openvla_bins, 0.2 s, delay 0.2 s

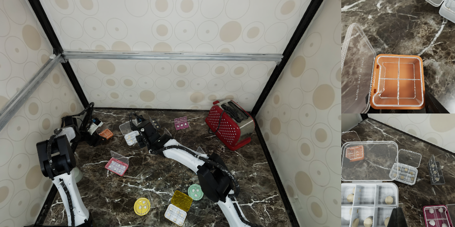R -146 110 914, -42 -10 90, 85 -39 36, 2. L -418 139 1049, 51 12 85, 73 46 -50, 70. Camera 900, 1 -67 -74

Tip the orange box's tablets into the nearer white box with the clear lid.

128 128 127 128 128 129 0 128 128 128 128 128 128 177
